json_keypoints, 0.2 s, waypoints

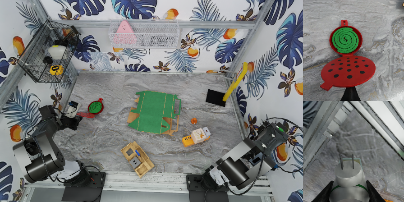R 129 -486 94, 0 0 -100, -65 76 0, 48. L 307 389 87, 63 -28 -72, -38 -92 3, 0. Camera -116 -43 903, 56 3 -83, 3 -100 -1
{"right": {"points": [129.2, -486.5, 214.1, 150.9, -512.0, 94.0, 106.9, -460.3, 94.2]}, "left": {"points": [230.4, 422.9, 173.0, 302.7, 379.5, 87.1, 310.4, 397.9, 86.5]}}

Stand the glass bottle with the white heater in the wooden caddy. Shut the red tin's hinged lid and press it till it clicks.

{"right": {"points": [142.5, -452.1, 272.9, 165.2, -470.0, 152.8, 119.3, -433.9, 153.0]}, "left": {"points": [265.5, 414.1, 201.6, 330.3, 379.0, 106.3, 337.1, 397.8, 106.1]}}
